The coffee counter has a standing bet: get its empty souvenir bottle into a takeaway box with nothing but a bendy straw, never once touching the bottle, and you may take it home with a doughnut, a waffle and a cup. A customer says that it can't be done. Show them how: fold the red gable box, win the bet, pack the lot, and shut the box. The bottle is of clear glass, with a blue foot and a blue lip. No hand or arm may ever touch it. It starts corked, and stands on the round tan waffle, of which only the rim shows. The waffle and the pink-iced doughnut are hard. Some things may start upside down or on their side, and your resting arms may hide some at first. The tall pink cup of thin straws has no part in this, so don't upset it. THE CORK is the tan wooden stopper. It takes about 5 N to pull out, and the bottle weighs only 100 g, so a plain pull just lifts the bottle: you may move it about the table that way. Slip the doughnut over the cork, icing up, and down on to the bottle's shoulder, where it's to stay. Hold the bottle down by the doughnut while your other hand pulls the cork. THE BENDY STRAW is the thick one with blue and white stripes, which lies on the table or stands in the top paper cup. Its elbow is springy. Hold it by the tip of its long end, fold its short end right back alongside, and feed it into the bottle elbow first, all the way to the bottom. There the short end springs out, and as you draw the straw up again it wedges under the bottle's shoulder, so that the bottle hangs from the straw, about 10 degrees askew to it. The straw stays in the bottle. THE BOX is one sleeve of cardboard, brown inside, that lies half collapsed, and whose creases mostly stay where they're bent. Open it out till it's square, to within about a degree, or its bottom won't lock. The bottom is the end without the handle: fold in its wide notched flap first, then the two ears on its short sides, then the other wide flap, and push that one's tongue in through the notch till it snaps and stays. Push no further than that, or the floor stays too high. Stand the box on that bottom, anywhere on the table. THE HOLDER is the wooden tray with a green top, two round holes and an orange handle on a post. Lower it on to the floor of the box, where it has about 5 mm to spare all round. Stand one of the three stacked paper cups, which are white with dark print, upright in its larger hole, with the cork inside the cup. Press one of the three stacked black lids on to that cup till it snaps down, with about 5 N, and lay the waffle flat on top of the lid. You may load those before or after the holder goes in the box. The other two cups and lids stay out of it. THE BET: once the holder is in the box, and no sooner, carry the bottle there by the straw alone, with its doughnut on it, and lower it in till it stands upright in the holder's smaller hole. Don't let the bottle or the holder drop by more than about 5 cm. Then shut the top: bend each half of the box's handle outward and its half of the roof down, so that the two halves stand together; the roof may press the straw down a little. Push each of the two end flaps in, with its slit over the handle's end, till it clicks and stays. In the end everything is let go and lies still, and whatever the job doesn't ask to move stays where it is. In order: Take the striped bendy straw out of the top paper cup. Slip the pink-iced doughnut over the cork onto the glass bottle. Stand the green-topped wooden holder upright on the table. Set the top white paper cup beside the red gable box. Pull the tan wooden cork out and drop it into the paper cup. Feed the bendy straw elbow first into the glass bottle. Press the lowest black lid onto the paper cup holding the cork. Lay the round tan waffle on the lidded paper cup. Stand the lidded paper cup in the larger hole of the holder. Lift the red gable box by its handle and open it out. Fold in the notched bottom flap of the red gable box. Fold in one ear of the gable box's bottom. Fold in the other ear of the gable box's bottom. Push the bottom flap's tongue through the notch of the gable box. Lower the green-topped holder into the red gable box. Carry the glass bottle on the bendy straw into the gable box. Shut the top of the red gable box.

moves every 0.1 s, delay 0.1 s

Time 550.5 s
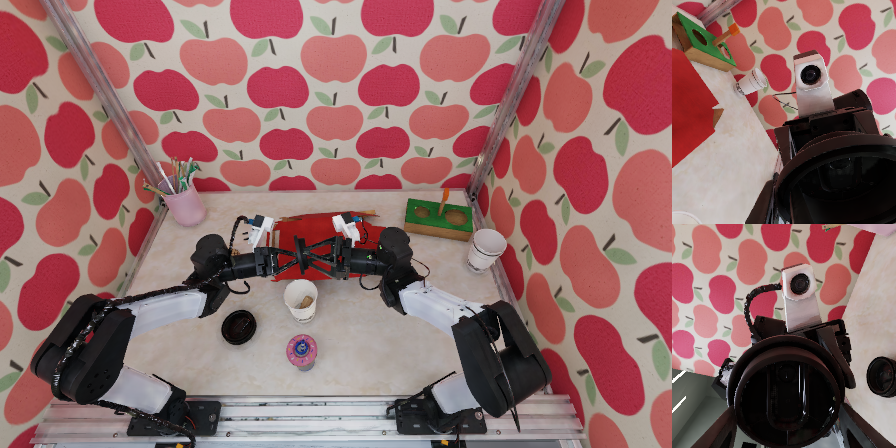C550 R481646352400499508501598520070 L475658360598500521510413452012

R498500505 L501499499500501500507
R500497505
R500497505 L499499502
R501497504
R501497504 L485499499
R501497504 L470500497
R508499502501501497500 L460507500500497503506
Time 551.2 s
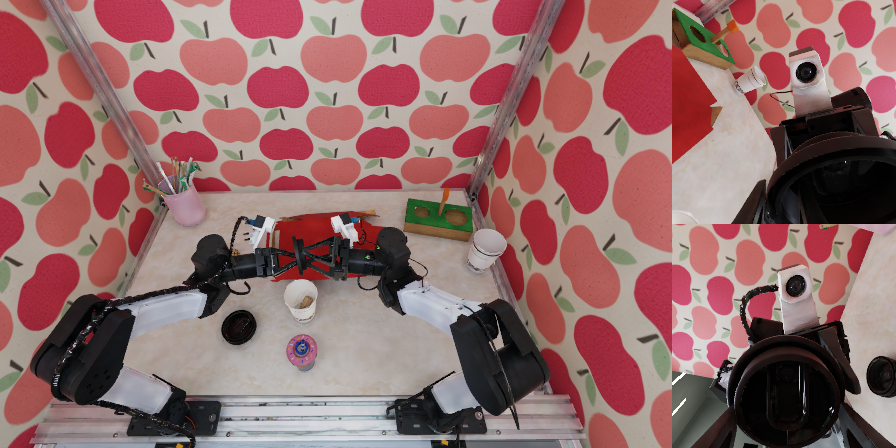C550 R480647352400500508502598519070 L475658359598500519510413452021

R516502501502501495500 L456515506500494507506
R517501498503500494500 L468519507499494508500
R511497493509499490500 L472531513496491512511
R502498489513496486500 L473540518495488515511
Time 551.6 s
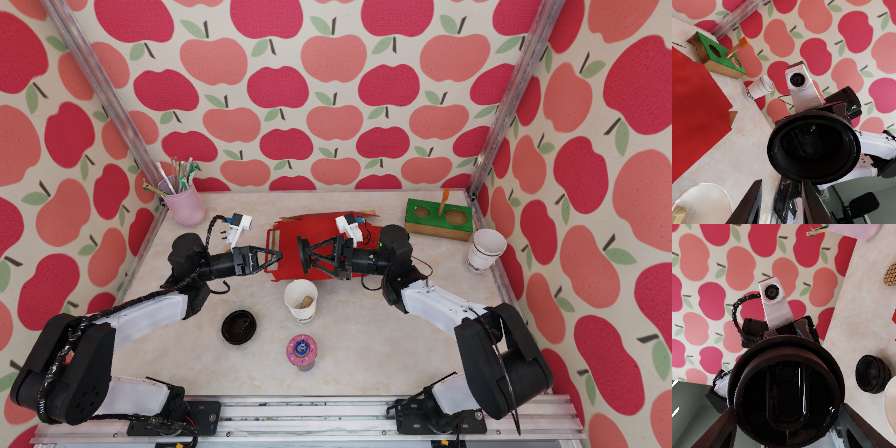C550 R482649354401506512508598517070 L463657361597502525516416448029

R499498489512496487500 L477537517495489514506
R498504489511496484500 L475535522496487516510
R497510488511497481500 L472534526497485518510
R499507490509497485500 L476525523498487515505
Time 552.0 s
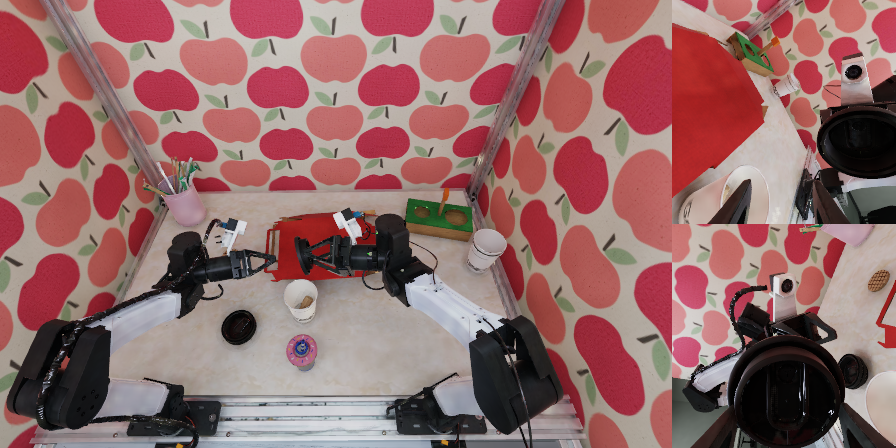C550 R482648353402518511520594528070 L457666364593515533531418453043

R501506490510497483500 L472527524498486517509
R502507490511497481500 L469530524497486519509
R501505490512496478500 L463531529497484523514
R502506490513495476500 L460534529496484525509
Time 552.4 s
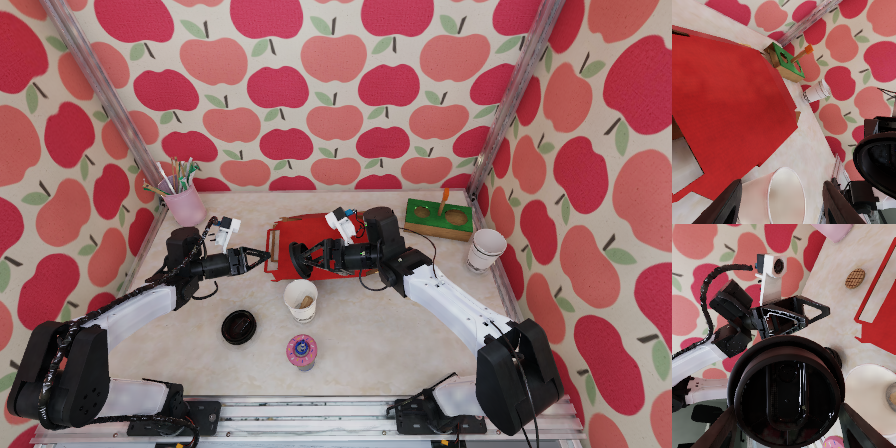C550 R480650352407534512536586537070 L450671371585528544548424456056

R504511491511495474500 L458538528494485527513
R505516491510495473500 L456542526492486527509
R507517491509494472500 L454542524491486528512
R509515492508494472500 L454539523491487528508
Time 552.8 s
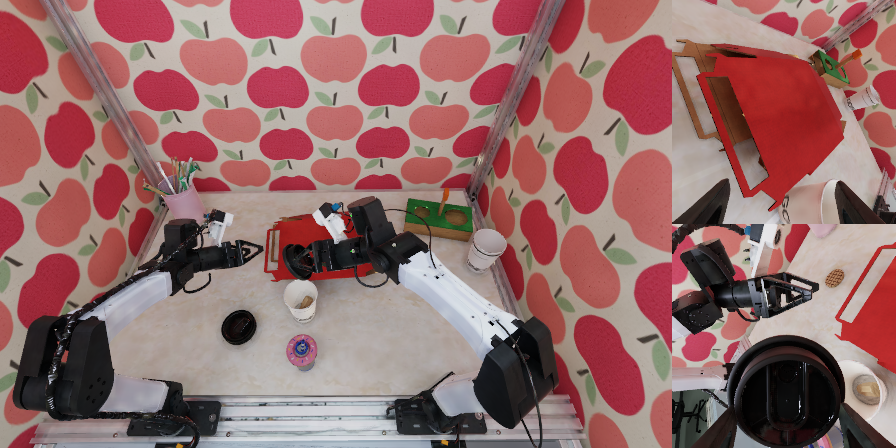C550 R478650350417554514553569549070 L440677379570546554569438464072

R510512493508493473500 L453537521491488529506
R511511493508493473500 L452536521491488529500
R512511492508493473500 L450536519490488529500
R512510492508493473500 L449535518489489529500
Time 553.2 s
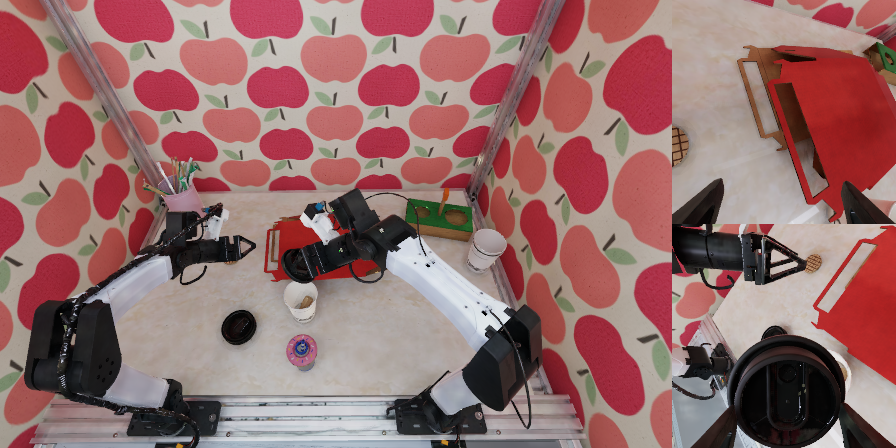C550 R478651349432572515565548559070 L429683386550563559586456473079

R513509493507493473500 L448534518489489529500
R513508494507493472500 L447533517489489529500
R514508495507493472500 L449536516489489529500
R515508494507493472500 L450539516489489528500
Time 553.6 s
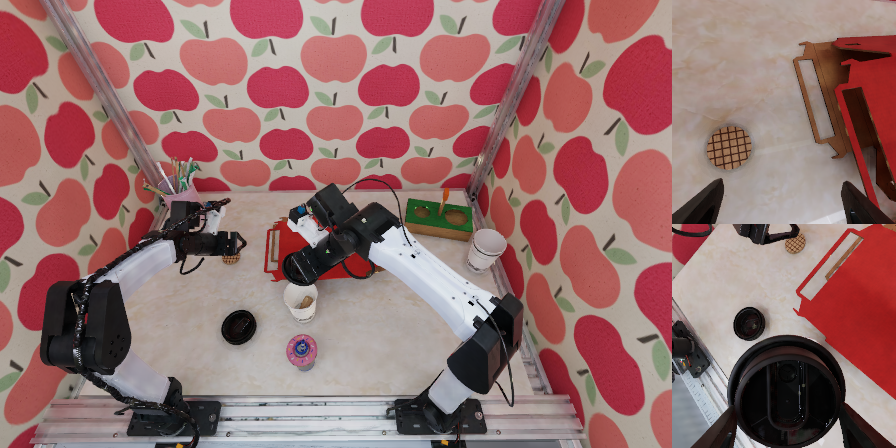C550 R478652348451585519569524568070 L417689394528576558596479482079

R512520496504495476500 L463543512490491522500
R509529498501498480500 L476543507492492516500
R506534499499499484500 L486538504494494510500
R504527499498500489500 L490528504497495507500
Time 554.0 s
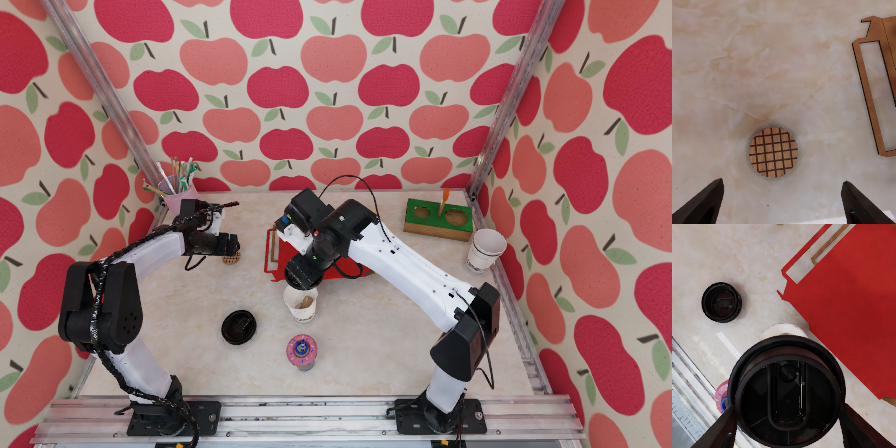C550 R479657348470593522568505573070 L409698398509584554599496489079

R502524498498500493500 L492521502497496505500
R501520498498500495500 L491518499497496504500
R499519498498500497500 L491518496496496503500
R497517499498501498500 L491518496496496502500
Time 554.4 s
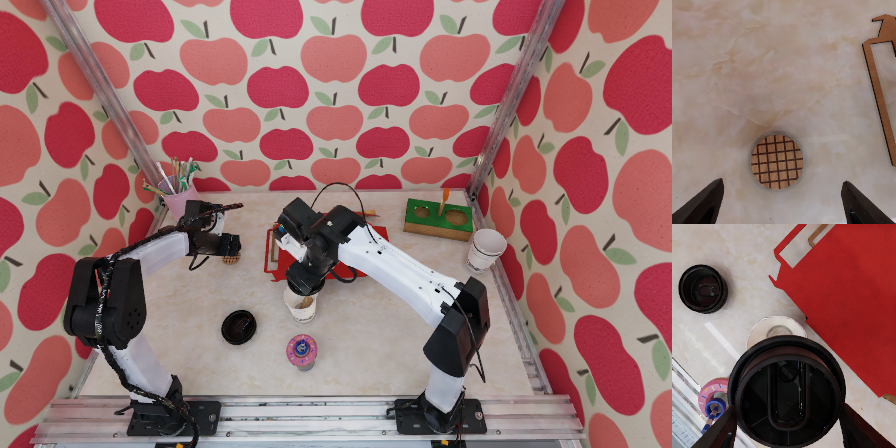C550 R479663348478595521568500573070 L409700400507583555599499490079

R496516500 L492519495495496502500
R496515500497501499500 L492519494495497502500
R496515500497501499500 L492519494495497502500
R497515499497501499500 L492519494495497502500
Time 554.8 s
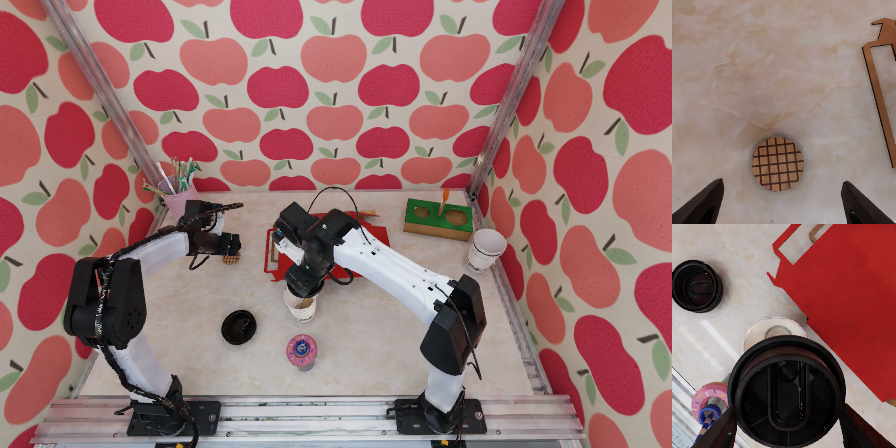C550 R478666348480596521568498573070 L409700400506583556599499490079

R498513498 L492519493495496502500
R499510497 L492519493494496502500
R499507497 L492519493494496502500
R499507497 L492519494495497502500
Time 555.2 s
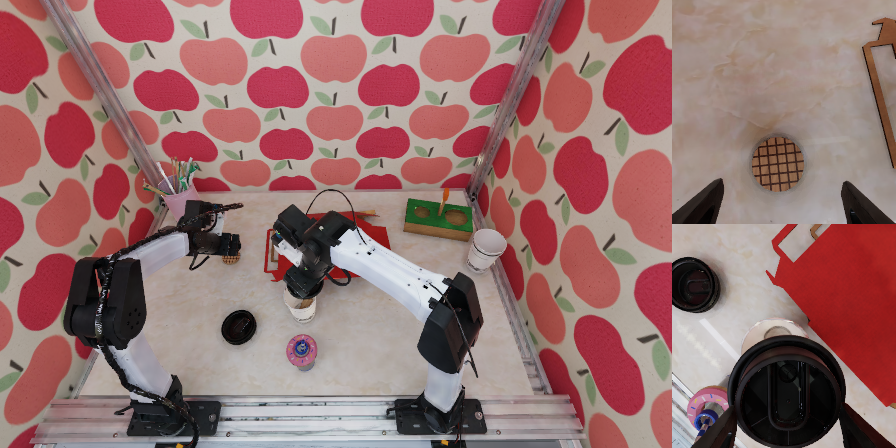C550 R477668349481596521568498573070 L409700400506582556599499490079

R499507497 L492519494495497502500
R500507497 L492519494494497502500
R500507497 L492519493494496502500
R500507497 L492519493494496502500
R500507497 L492519493494497502500
R500507497 L492519493494497502500
R500507497 L492519493494497502500
R500507497 L492519493494496502500
R500506497 L492519493494496502500
R500504498 L492519493494496502500
R499501498 L492519493494497502500
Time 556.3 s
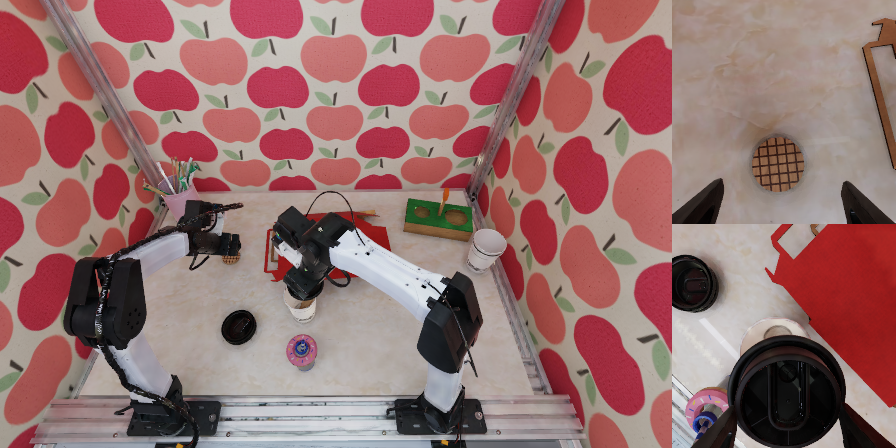C550 R478670348481596520568498573070 L409700400506582556599499490079

L492519493494497502500
L493517494495497502500
L494514494496497502500
L494514494496497501500
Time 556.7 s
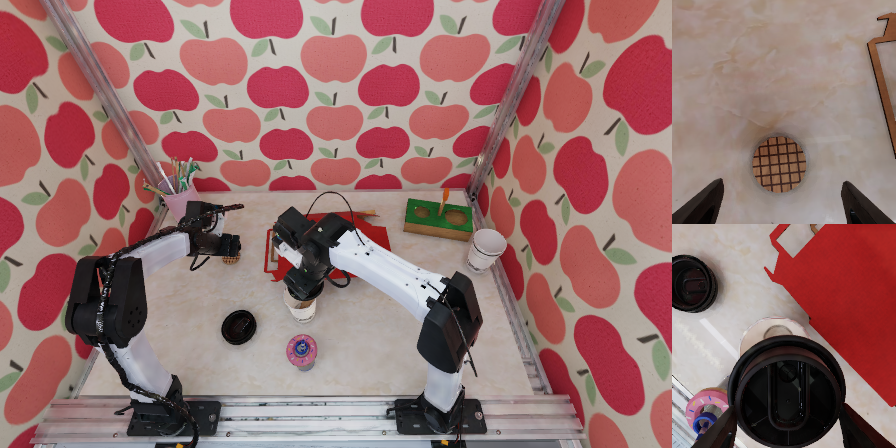C550 R478670348481596520569498572070 L409701400505583555600500490079

L494514494496497501500
L494513494496497501500
L495513495496497501500
L494512495496497501500
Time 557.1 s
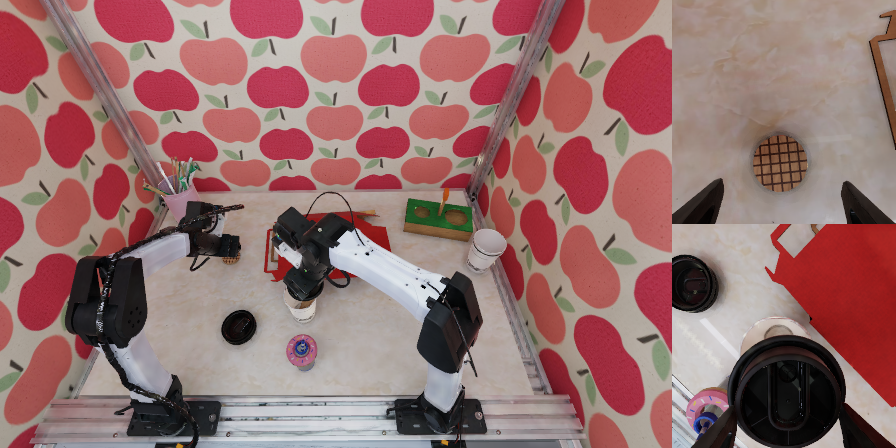C550 R477670348481596520569499572070 L409701400505583555600500490079

L494512495496497501500
L494512495496497501500
L494512495496497501500
L494512495496497501500
L496512495496498501500
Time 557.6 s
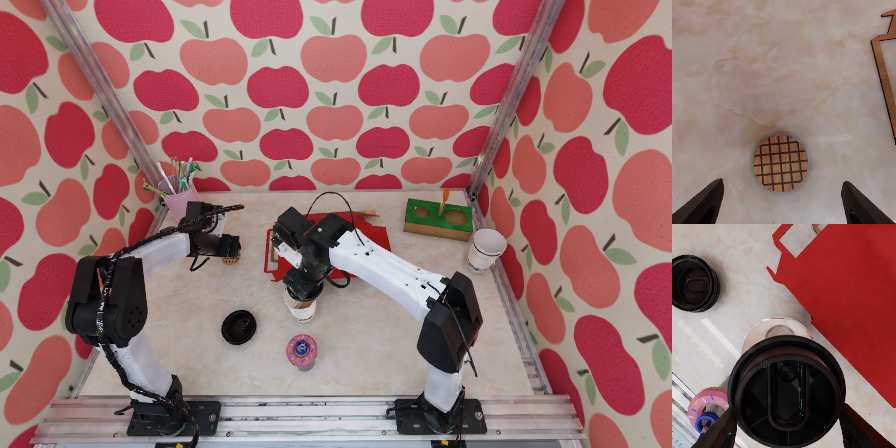C550 R477670348481596519569499573070 L408702400505583555600500491079

L497509495497499500500
L498506496
L499503497
L500502498
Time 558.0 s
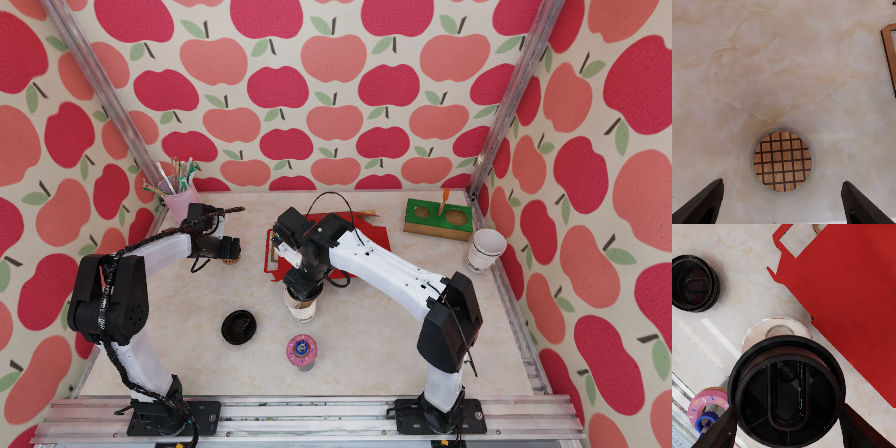C550 R477670348481596519569499573070 L408704399504585553600501492079

L500502498
L500502498
L500502498
L500502498
R496509501501499500500 L500509500
R491518502502498500500 L500515502
R487526502502496501500 L500520505
R485529504503496501500 L500521508
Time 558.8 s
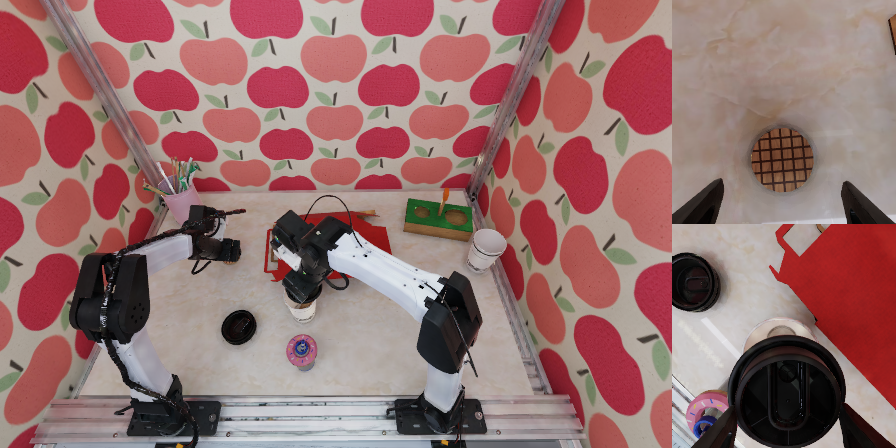C550 R476673347481596519568499573070 L408707398504586551600501492079

R487524507503497501500 L500518511
R490519507503498501500 L500516513504500500500
R494514507503498501500 L500508512504500500500
R496513505503499501500 L500501510504500500500
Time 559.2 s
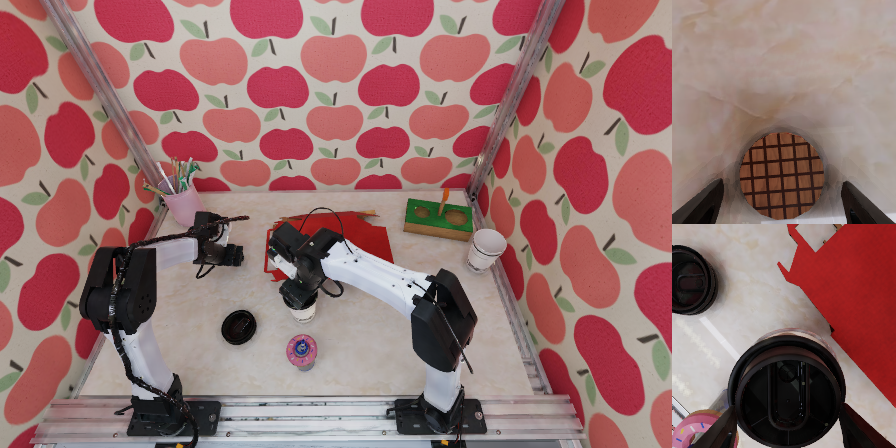C550 R473680348480596519566499575070 L408715399504587550600501492079

R500516502501499499500 L500498507
R503518500500499497500 L500498505
R506518497498499496500 L500498504
R507520494496499495500 L500499504
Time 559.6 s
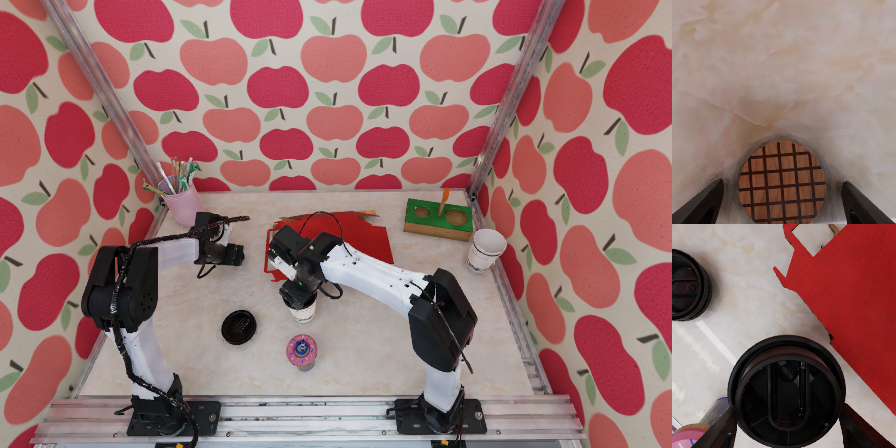C550 R473682349479595522566497575070 L408715400504586551600501492079

R508522492495499494500 L500499503
R510524491494499494500 L500499503
R511527490494499493500 L500499502
R512529489493499492500 L500499502
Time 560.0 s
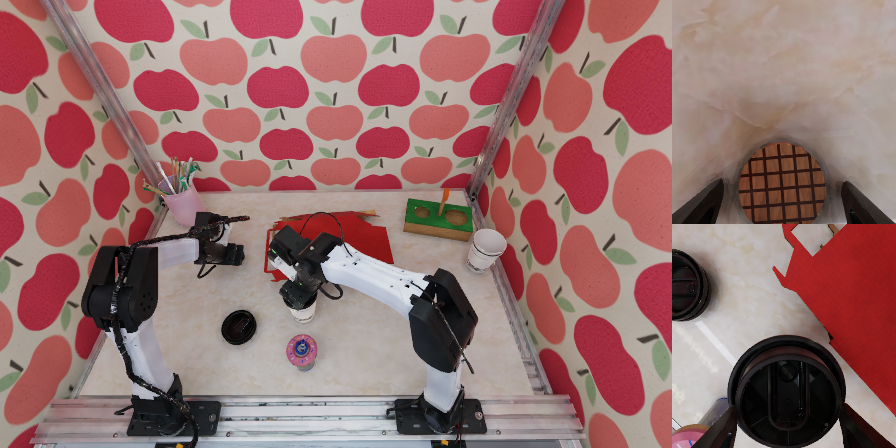C550 R473683349479595522566497575070 L408715400504586552600501492079

R514531488492499491500 L500499502
R514532487492499490500 L500499502
R514532487492499490500 L500499502
R514532487491499490500 L500499502
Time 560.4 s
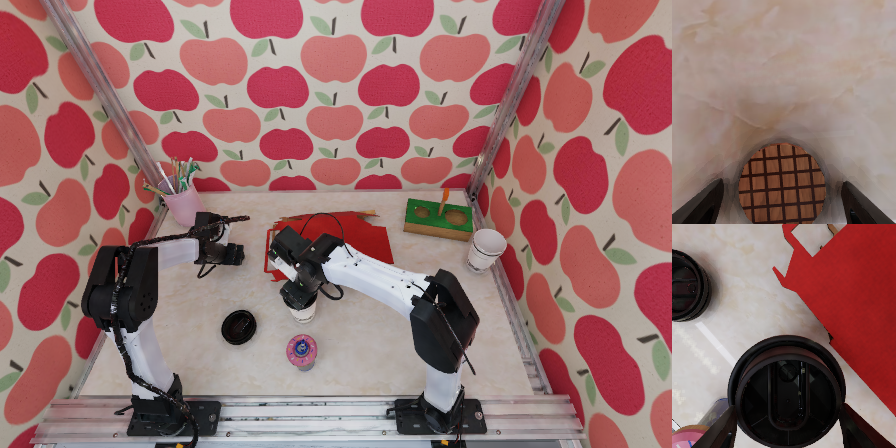C550 R473683349479595522566497575070 L408715400504585552600501492079

R514532487491499490500
R514532487491499490500
R514532487491499490500
R514532487491499490500
R514532487491499490500
R514532487491499490500
R506521494495499495514 L500500500500500500495
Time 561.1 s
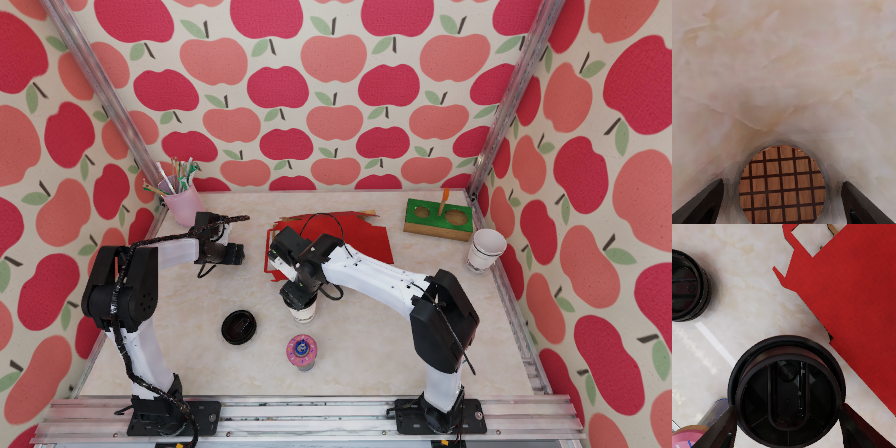C550 R473683349479595522566497575070 L408715401504585552600501492079

R498510500499499500510 L500500500500500500495
R500494499500499501505 L500500500500500500492
R503475498502499503500 L500500500500500500492
R505463497503499503500 L500500500500500500492
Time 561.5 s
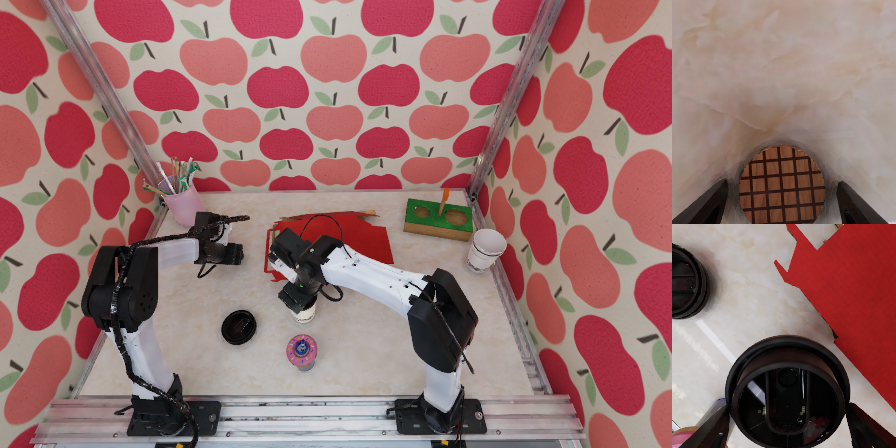C550 R473684348479596521566498575080 L408715401504585552600501492071

R517458493506499507500 L500500500500500500492
R529457491508498511500 L500500500500500500492
R535466489508498511500 L500500500500500500492
R537475492510498513505 L500500500500500500492
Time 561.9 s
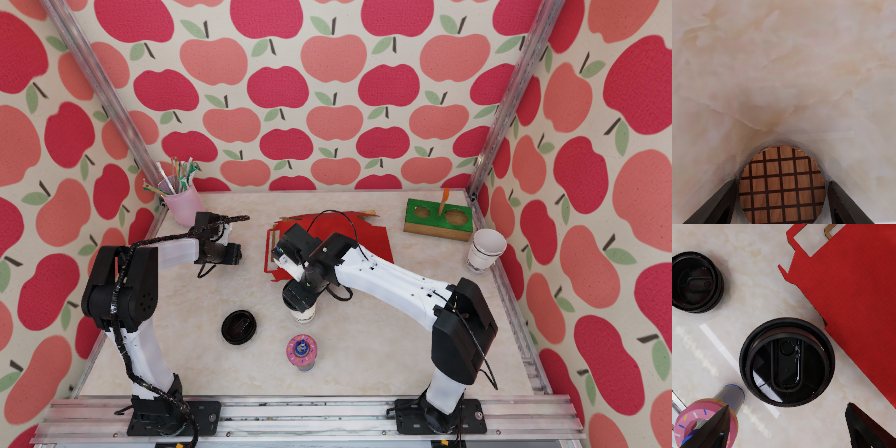C550 R478675345474593524565499576079 L408715401504585552600501492060

R535483495512498515505 L500500500500500500492
R531489496512498514500 L500500500500500500492
R530484496515498517500 L500500500500500500495
R528481497517497519500 L500500500500500500495
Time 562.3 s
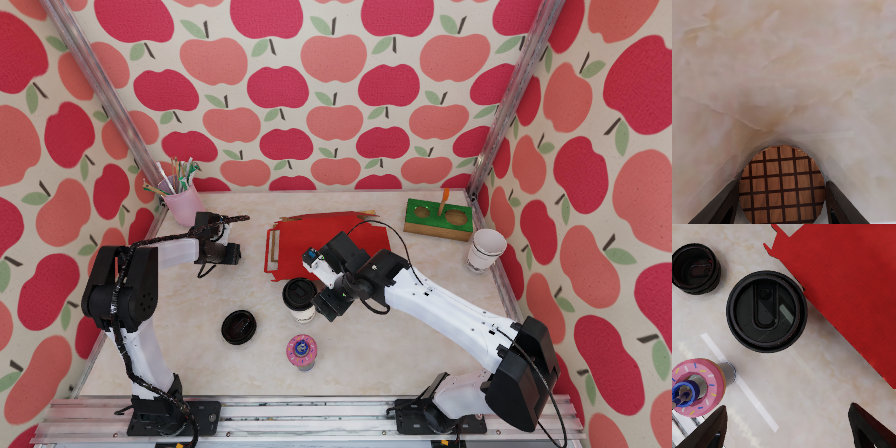C550 R492672340464588532566500575084 L408715401504585552600501492057

R523483498515497516500 L500500500500500500506
R522487498515498515500 L501485499
R521491499514497515500 L503470497
R517497500511498511500 L503469497
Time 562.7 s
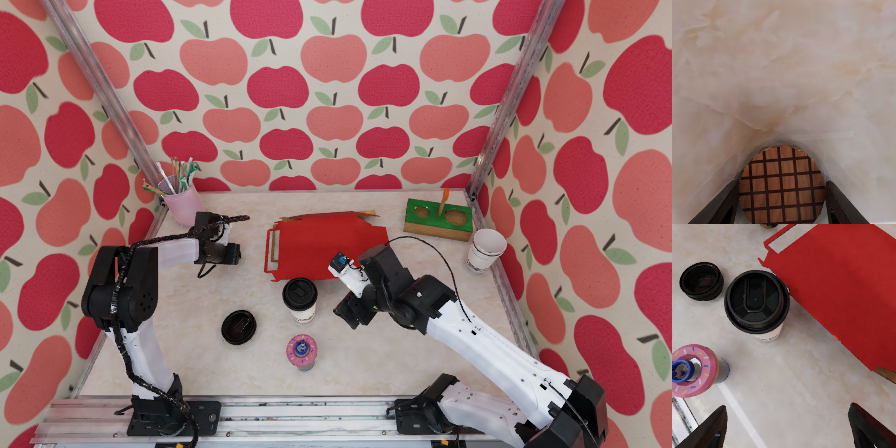C550 R503671337452577542566501575084 L408714401504585552600501492057

R506492502509497508500 L512462491500504500500
R494488504507496505500 L520457487501507500500
R493491505505497504500 L528454481501510500500
R496494505504498503500 L524461485501509500500
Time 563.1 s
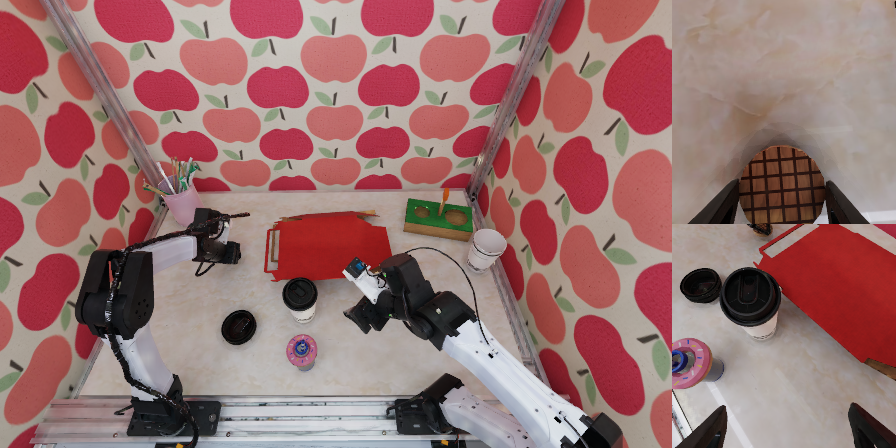C550 R508671337448572546567501575084 L411708397505587550599501489057

R496493505504498503500 L523464483501509500500
R497494504504499502500 L524466480500510500500
R497495504504499502500 L528462476500512500500
R497495505504499502500 L523465481501510500500
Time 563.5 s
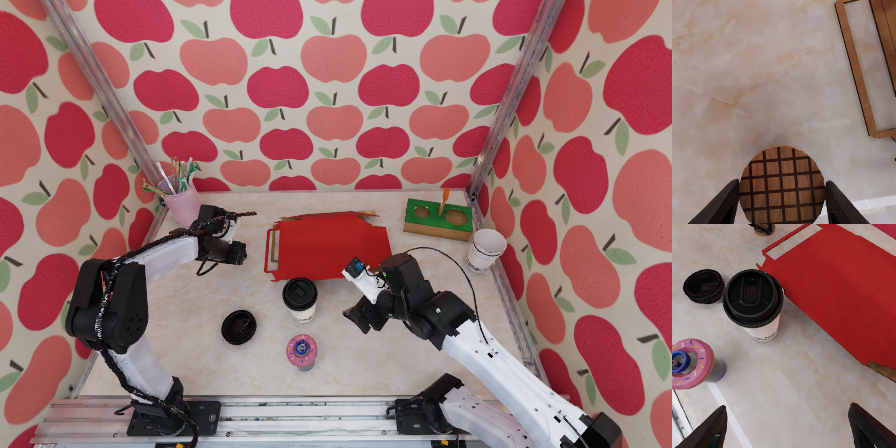C550 R507671337447571545566501575084 L418701392508587548598501482057

R498495505504499502500 L524465479501511500500
R498495505503499502500 L525466477501511499500
R498495505503499502500 L529462474501513499500
R497495504503499502500 L524464479502511499500
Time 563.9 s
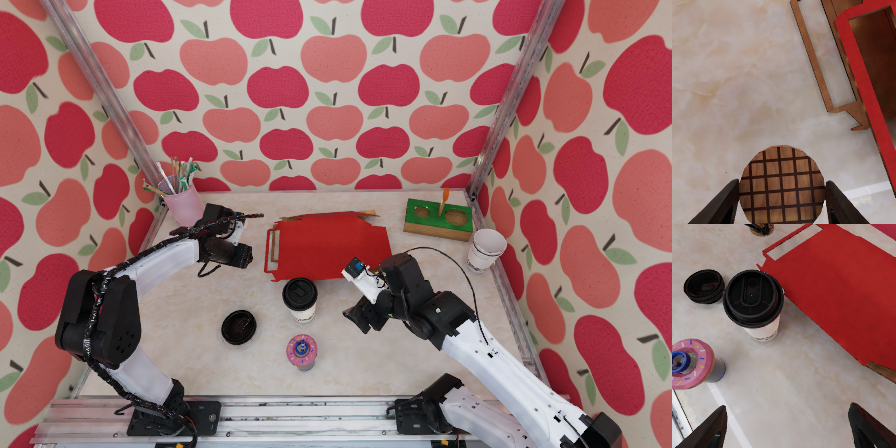C550 R507671337446571545565501576084 L425695386512588547596501473057

R497494504503499502500 L525465478502511498500
R498494504504500502500 L525465476502511498500
R498494504504500502500 L529462472502513498500
R498494505504500502500 L524465478502511498500
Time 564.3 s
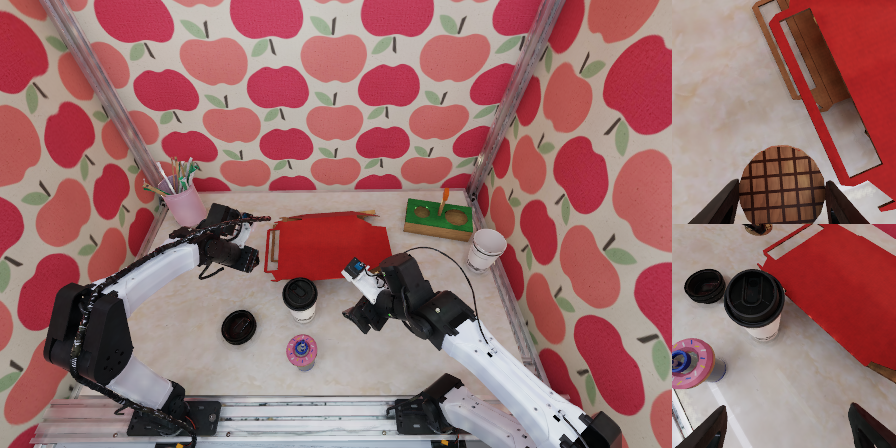C550 R507671337446571545565501576084 L433689379517587546593501464057

R499494505504500502500 L523465477502511498500
R499494505503500502500 L523466474502512498500
R499494505504500502500 L526464469502513498500
R498494505504500502500 L522466475503512497500
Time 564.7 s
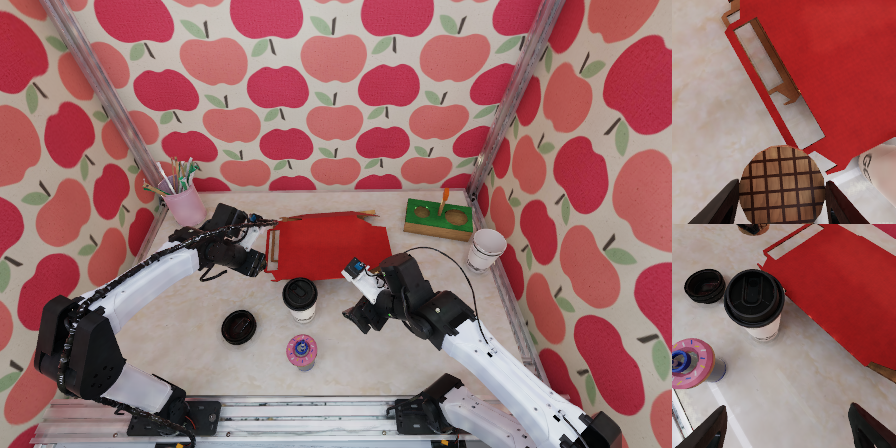C550 R507671337446571545565501576084 L440682372522587544589501454057

R498494504504500502500 L522465475503512497500
R498494505504500502500 L522466473503512497500
R499494505504500502500 L525463468503513497500
R499494505504500502500 L520467473503512497500
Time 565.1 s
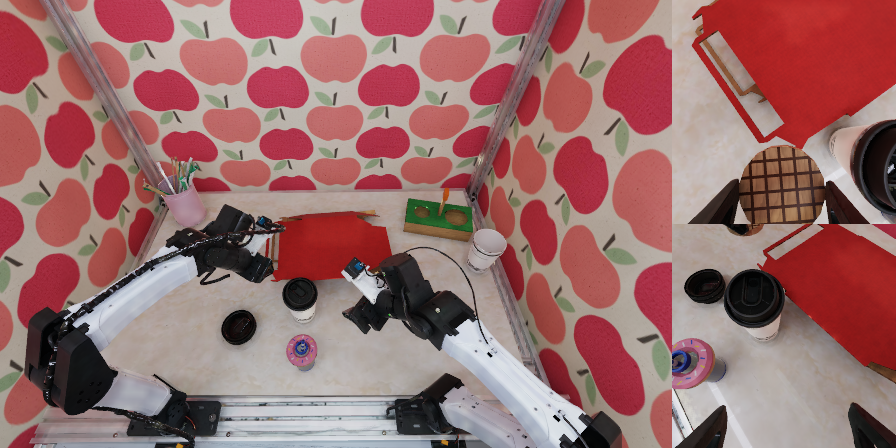C550 R507671337446571545565501576084 L447676365528586542583500445057

R499494505504500502500 L519466473503511496500
R498494505503500502500 L519467471503512496500
R498494505503500502500 L523464466503514496500
R498495504503500502500 L519467471503512496500
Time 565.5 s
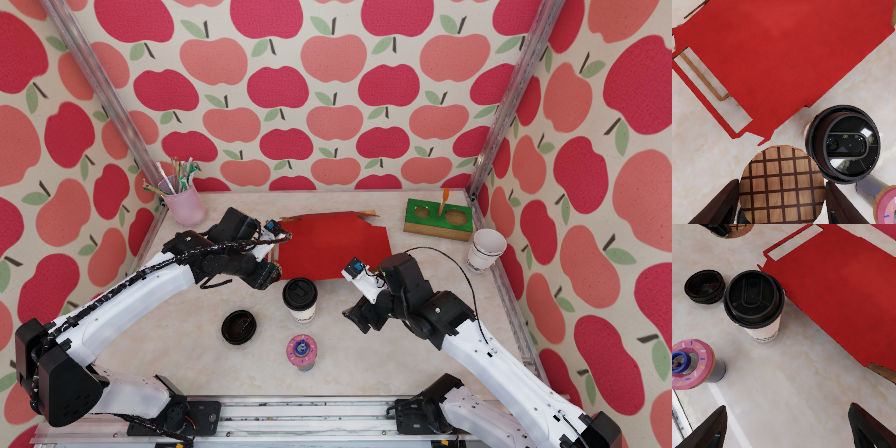C550 R507671337446571545565501576084 L454670358534585540577500436057

R498495504503500502500 L519479476503510497500
R499495504503500502500 L518492480501508498500
R499496503 L517499482501507499500
R499496503 L512505489500505500500
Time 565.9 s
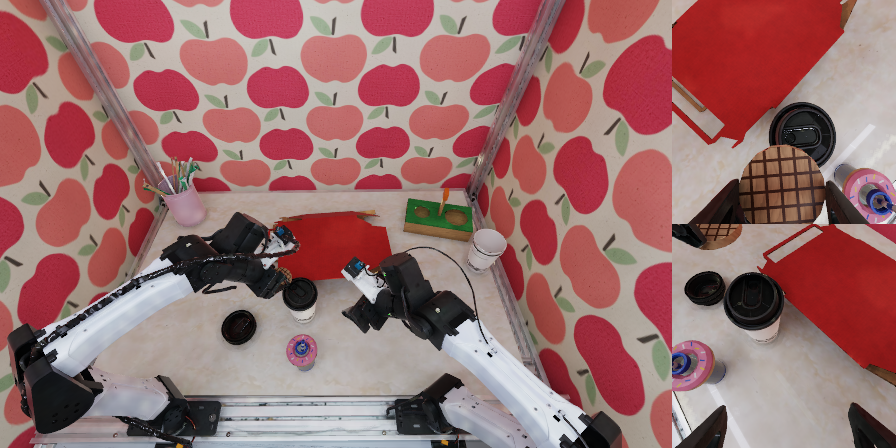C550 R507670337446571546565501576084 L461666351539584538569500428057

R499496503 L507509496
R499496503 L504509501500500500500
R499496502 L504508501
R499496503 L504506502501499500500
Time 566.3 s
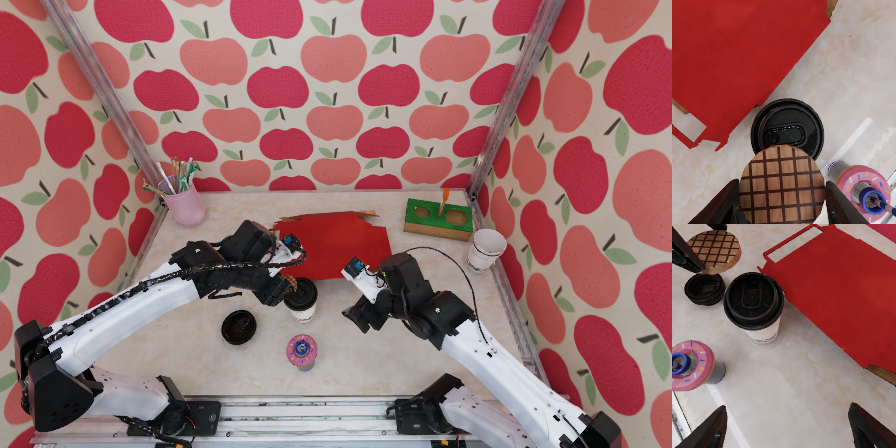C550 R507670337446571546565501576084 L463670349540585535567499426057

R499496503 L504505502
R498495503 L504505502501500500500
R499495503 L503506502
R499496502 L503503502
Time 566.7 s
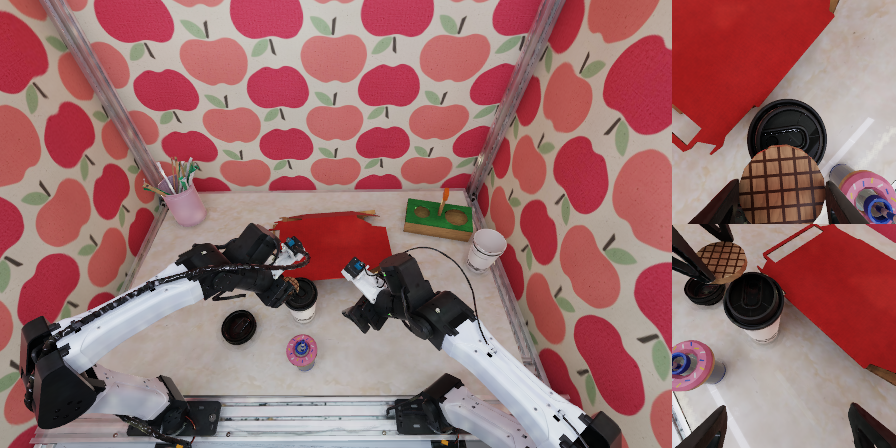C550 R507671337446571546565501576084 L464673349539585535567500426057

R499495503 L502501501
R499495503 L502498501
R499495503 L501497500
R498495502 L501497500
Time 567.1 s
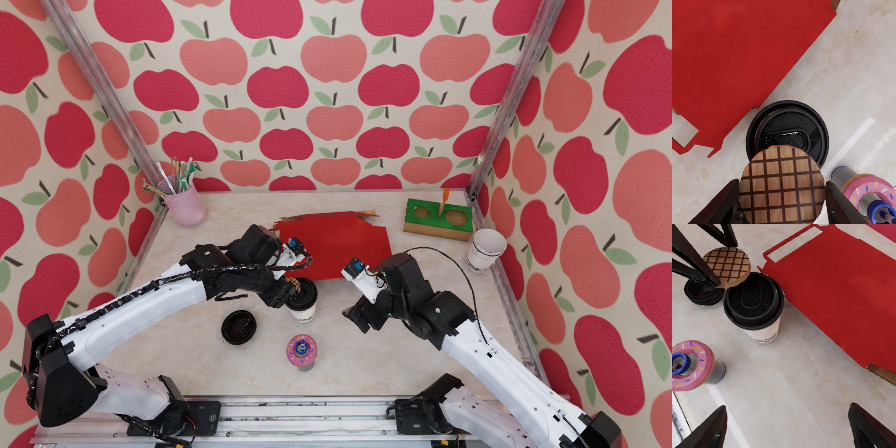C550 R507671337446571546565501576084 L465674350539585535567500426057

R499495503 L501497500
R499495503 L501498500
R499495503 L501497500
R499495503 L501497500
R499496503 L500497499
R499495503 L500498499
R499495502 L500497499
R498495502 L500497499
R499495503 L501497500
R499495503 L500497500
R499495503 L500497499
R499496503 L500497499
R499495503 L500497499
R499495503 L501497499
R499495503 L501497499
R498495502 L500497500
R499495502 L500497500
R499496502 L500497500
R499496502 L500497500
R499497502 L500497500
R499497502 L500497500
R499497502 L506502504
R499497502 L512507507
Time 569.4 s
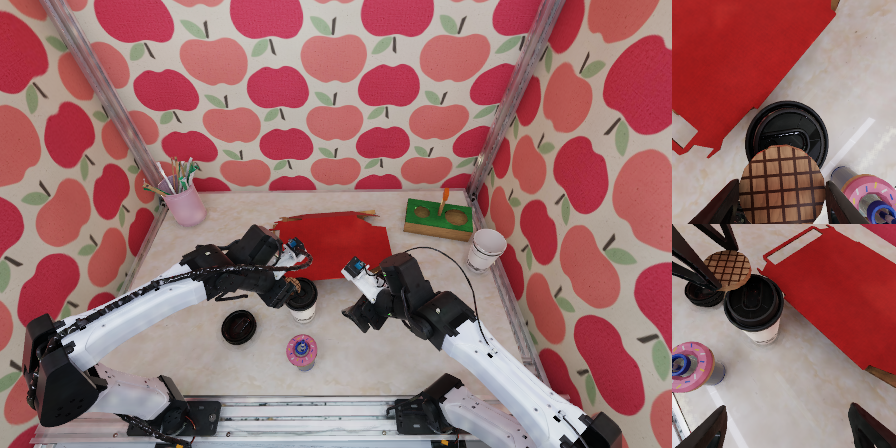C550 R507670337445570546565501576084 L465674350539585535567500426057

R499497502 L516512509
R499498501 L517515510
L512512508
L507510506
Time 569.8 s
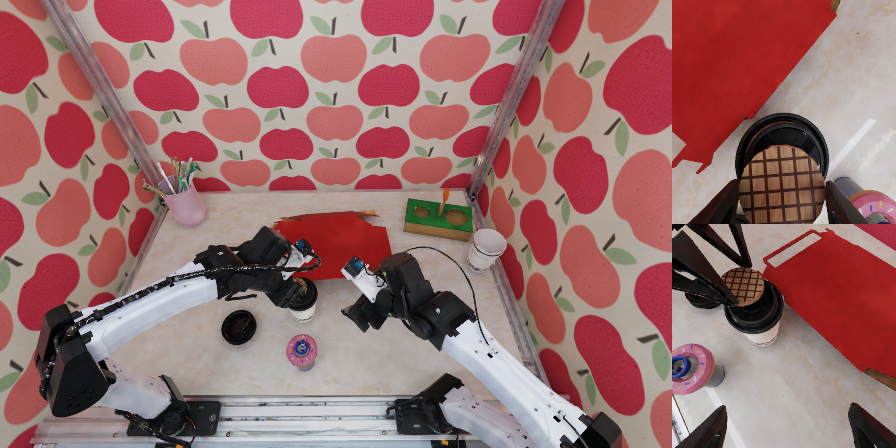C550 R506670338445569547565500576084 L469678352539585535567500426057

L501512501500499501500
L498515498498499503500
L495518496496499504500
L494519494496499505500
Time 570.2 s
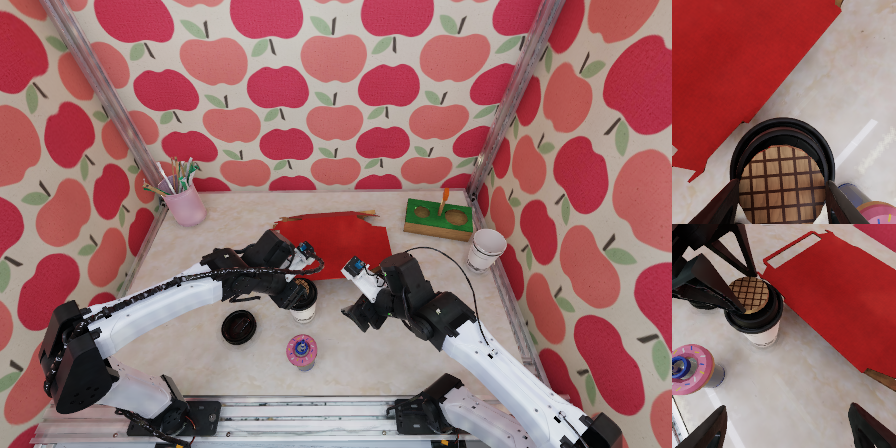C550 R506670338445569547565500576084 L469681352538586535567500426057

L495515495497500504500
L493517494496500505500
L491520492494500506500
L489522491494500506500
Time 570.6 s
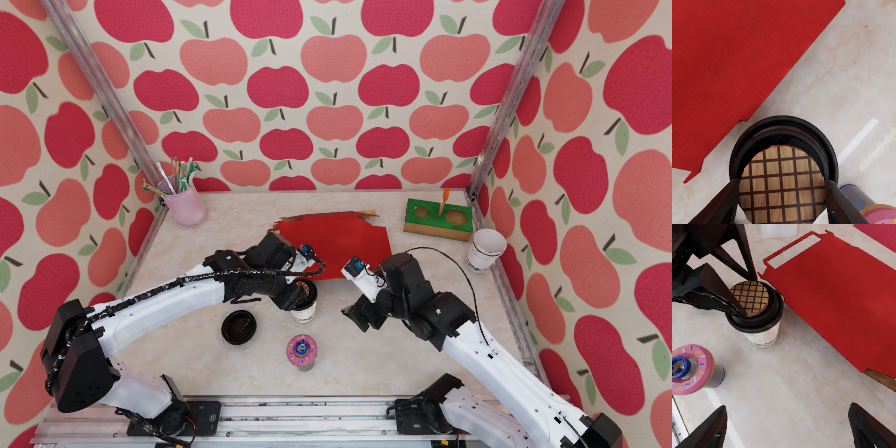C550 R506670338445569547565500576084 L469682352537586535568501426057

L489522490493500506500
L489524489493500507500
L488525487492500508500
L487527486491500508500
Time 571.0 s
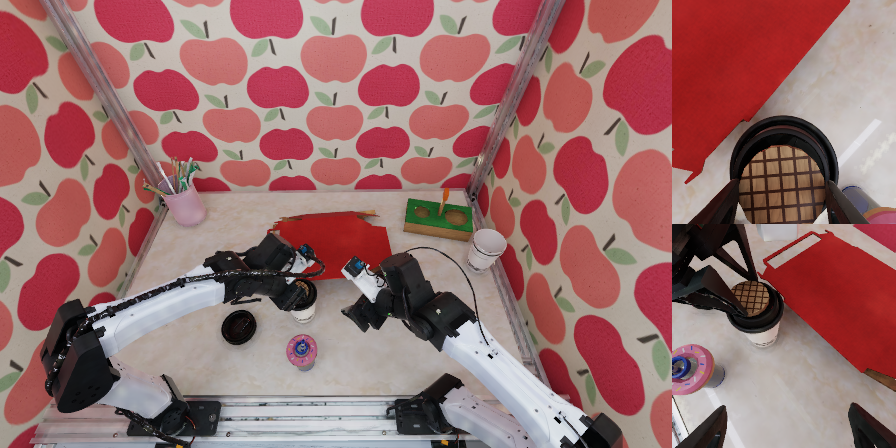C550 R506670338445569547565500576084 L469683352536586536568502427057

L485530485490500509500
L485530484490500509500
L486529484490501509500
L486530483489501509500
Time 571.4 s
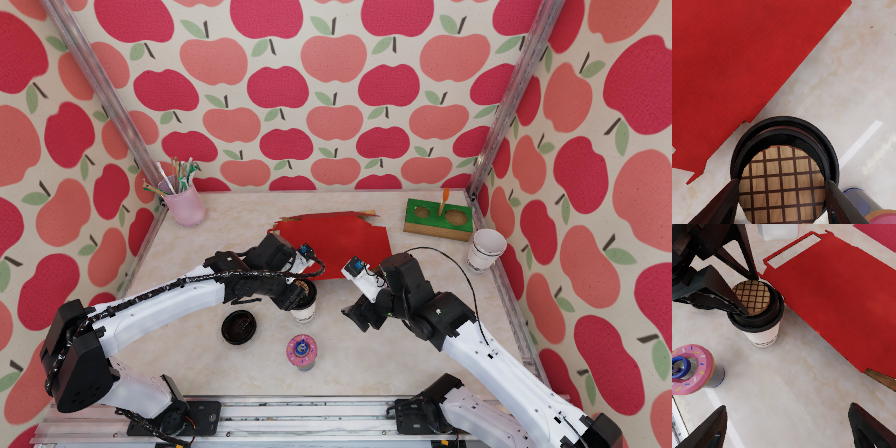C550 R506670338445569547565500576084 L469683353536586537568502427057

L486530483489501509500
L485530483489501509500
L485530483489501509500
L486530483489501509500
L486530483489501509500
L486529483489501509500
L491521488492501506500
L496513492495501503500
L500505497497501500500
L505497501500501498500
L505497501
L506498501
L506498502
L506499503
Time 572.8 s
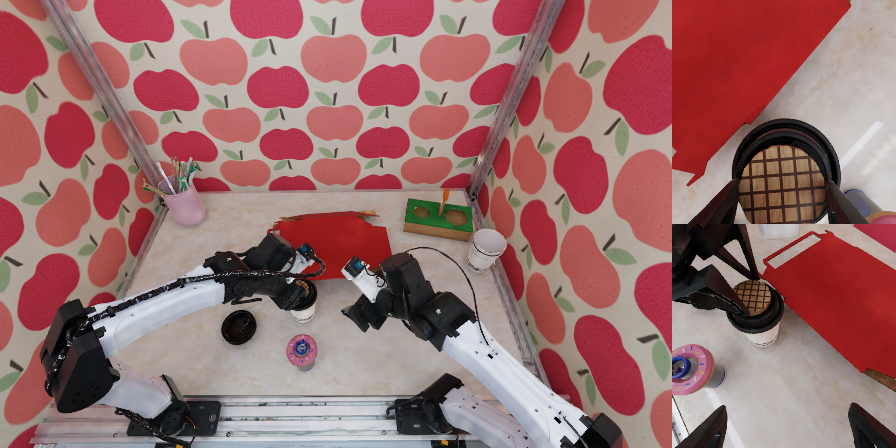C550 R506670338445569547565500576084 L469683353537585537568502427057

L506500502
L505501502
L505502501
L504504501
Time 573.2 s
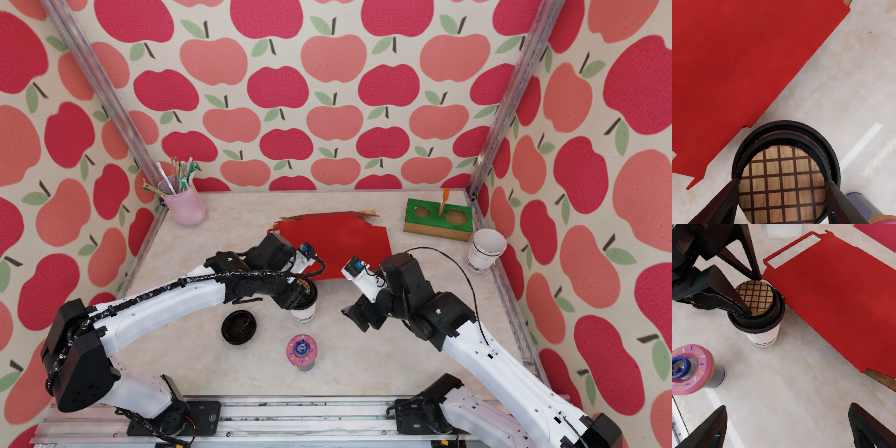C550 R506670338445569547565500576084 L470683354537585538568502427057

L503502500499501499514
L503502499498501499512
L502503499498501500507
L502503499
